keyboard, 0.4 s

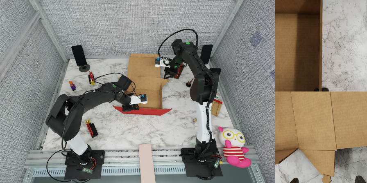R 180 741 623, -36 93 6, 18 1 98, 59. L -4 770 391, 60 80 -4, -6 0 -100, 2. Camera 856, 0 84 55, 100 0 0

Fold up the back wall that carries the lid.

R> f14 w1 q6 j1 L> x2
